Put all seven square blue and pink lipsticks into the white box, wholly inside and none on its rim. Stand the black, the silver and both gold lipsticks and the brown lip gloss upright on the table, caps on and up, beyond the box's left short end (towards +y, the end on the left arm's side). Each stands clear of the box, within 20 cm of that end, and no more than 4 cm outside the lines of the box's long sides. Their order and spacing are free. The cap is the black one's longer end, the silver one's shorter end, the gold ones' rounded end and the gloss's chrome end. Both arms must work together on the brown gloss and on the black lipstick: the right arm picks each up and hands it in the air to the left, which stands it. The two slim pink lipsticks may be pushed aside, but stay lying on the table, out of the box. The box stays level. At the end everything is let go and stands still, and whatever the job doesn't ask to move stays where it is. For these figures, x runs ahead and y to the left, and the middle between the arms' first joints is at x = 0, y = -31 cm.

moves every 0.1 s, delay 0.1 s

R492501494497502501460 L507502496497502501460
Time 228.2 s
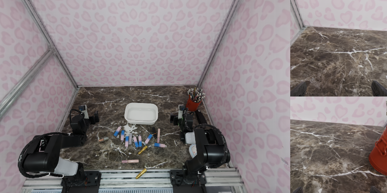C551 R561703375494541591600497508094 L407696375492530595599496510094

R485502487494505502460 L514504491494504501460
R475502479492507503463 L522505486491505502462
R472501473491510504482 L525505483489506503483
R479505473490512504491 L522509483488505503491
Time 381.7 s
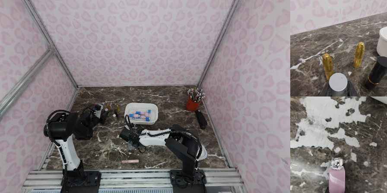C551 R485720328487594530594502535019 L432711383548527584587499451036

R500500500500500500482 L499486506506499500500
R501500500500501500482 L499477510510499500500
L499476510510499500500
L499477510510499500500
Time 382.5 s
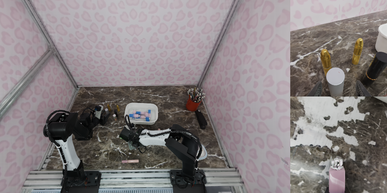C551 R486719328489595529594500535019 L432709383548525584587499451049

R496445502501497503490 L492488486
R497443507502493503490 L492492483497501500500
R500446510501488502490 L492493482496501500500
R502448512500485500490 L492493480496501500500
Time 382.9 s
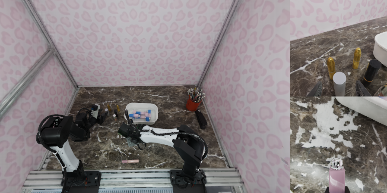C551 R485707330487595529593502537019 L429701380547522586588501452049

R502453521501483500490 L492495479496501500500
R502458528501481501490 L492498478495501501500
R503464533501480501490 L492500478495501501500
R502472536501479501490 L492501478495502501500
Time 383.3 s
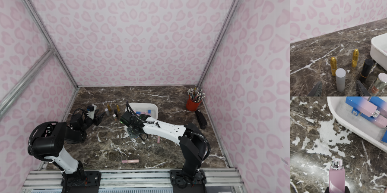C551 R487695340483595527587502549019 L425695375546521586588501453049

R498481537501477501490 L492502477495502500500
R497490535500477500490 L492504478495502500500
R497496535500476499490 L493503477495502500500
R496495537500475500490 L494503477495502500500
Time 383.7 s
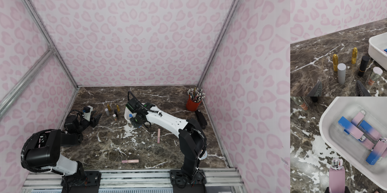C551 R489692354479595524578502563019 L422692370546521586588501453049

R494493532501477501490 L495504479495502500500
R494494533501477502490 L495505479495502500500
R495497533501475502490 L494506478495502500500
R493497526501478502490 L495507480495502500500
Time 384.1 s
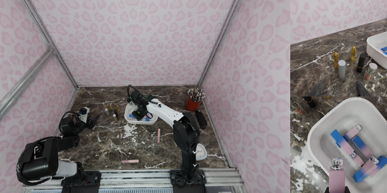C551 R490693366475595519565502576019 L419689365545521586588502453049

R495501528501477502490 L496506479495502499500
R495504528500475502490 L496506478495502499500
R494507531501472502490 L494505477495502499500
R495513530500471502490 L494505477495502499500
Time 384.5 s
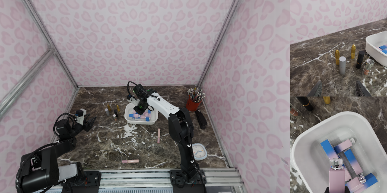C551 R490696378472595515549501587019 L416687360545521587589502454049

R497517521500471501490 L496507478494503499500
R495517515500470502490 L498508478494503498500
R494510504499477502490 L501511483494503498500
R492508501500478503490 L501511485494503498500
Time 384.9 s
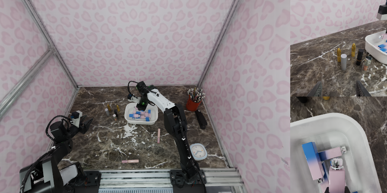C551 R492704385471595508531502595019 L413685356544521587589503454049

R492506499500479503490 L501511486494503498500
R492506500500481504490 L500509486495502498500
R494507500499485503490 L501506488497502498500
R495507498499489503490 L501506489497502498500
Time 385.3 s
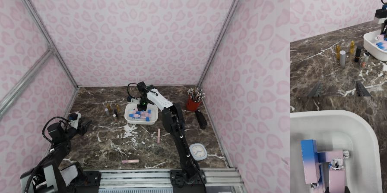C551 R491708386469595503514502599019 L412685353545523586589502453049

R494504498499491503490 L501506490497502498500
R493503498500493504490 L501507491497502499500
R493504498499494504490 L502506491497502499500
R494506498499496503490 L501506491497502499500
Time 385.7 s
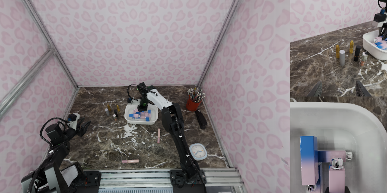C551 R491710386469595501507502600019 L411685352545523586588501453049

R495508497499497503490 L501505491497502499500
R495507497498497503490 L501505493497502498500
R495504497498498503490 L502504495497502498500
R494499499499498503490 L502503496
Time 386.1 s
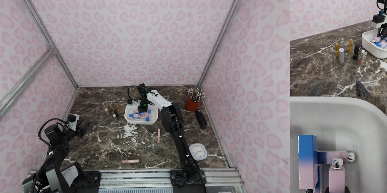C551 R492713386469595500506502600019 L411685350546524586588500453049

R494498499499498503490 L502503497
R494498499499498503490 L501502498
R494498499499498503490
R495498499500498503490
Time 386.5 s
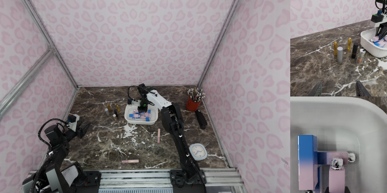C551 R491713386469595499505503600019 L411686349547524585588499452049

R496497500
R497496500
R498497500
R499497500
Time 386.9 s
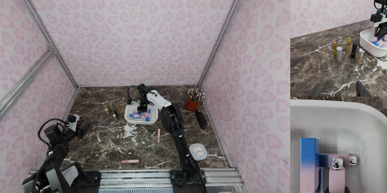C551 R490713386467594498504503600019 L411686349547524585587499451049

R499497501
R500498501
R500498500
R500498500
R500498500
R500498499
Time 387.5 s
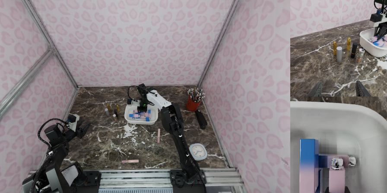C551 R490713386466594499504503600019 L411686349547525585587498451049

R500498499
hold
hold
R501498500500501500519
R501498500500500500519
R501498500500500500516
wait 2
